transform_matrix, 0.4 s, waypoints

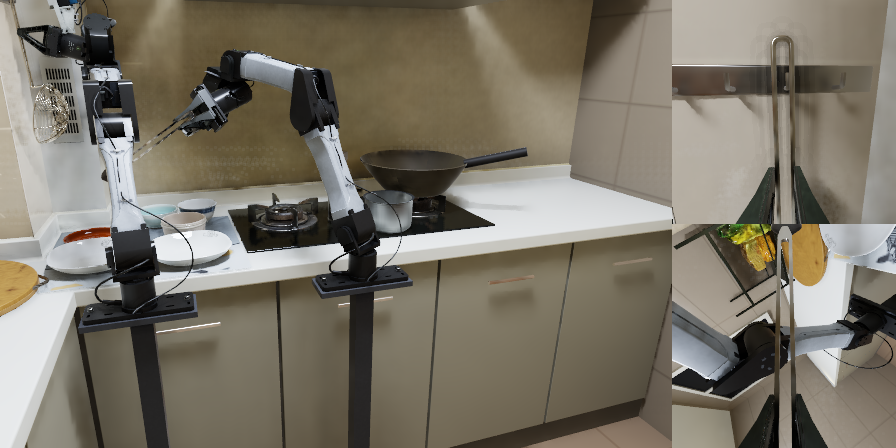R 238 121 332, -46 83 -33, -28 -49 -83, 17. L 472 450 525, 13 95 27, 99 -13 1, 17. Camera -940 131 467, 90 -29 -32, -30 -95 0
right matrix: 0.842 -0.282 -0.461 0.238 0.290 -0.485 0.825 0.121 -0.456 -0.828 -0.327 0.332; gripper: 0.017
left matrix: -0.042 0.991 0.128 0.472 -0.271 -0.134 0.953 0.450 0.962 0.006 0.274 0.525; gripper: 0.017

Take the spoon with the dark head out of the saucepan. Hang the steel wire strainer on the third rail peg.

right matrix: 0.844 -0.282 -0.457 0.239 0.284 -0.488 0.826 0.122 -0.456 -0.826 -0.331 0.333; gripper: 0.000
left matrix: -0.023 0.995 0.100 0.474 -0.270 -0.103 0.957 0.462 0.962 -0.005 0.271 0.519; gripper: 0.002
